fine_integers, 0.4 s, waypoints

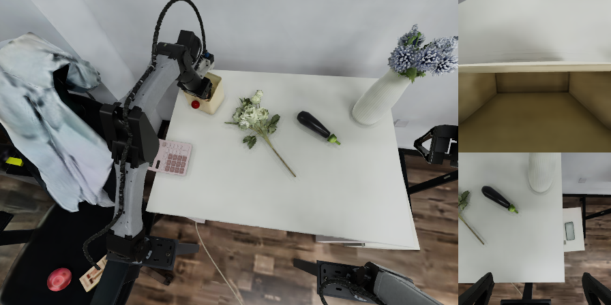R 273 -357 314, 48 0 -88, -2 -100 -1, 93. L 544 212 70, 26 -11 -96, -39 -92 0, 54. Camera 52 -2 716, 38 12 -92, 13 -99 -7
27275,-35683,31363,-30412,279,-7716,9320,54389,21201,7026,29894,-6022,4369,5441

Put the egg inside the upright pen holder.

27276,-35673,31371,-30407,271,-7722,9320,54366,21205,6795,29921,-6013,4314,5104
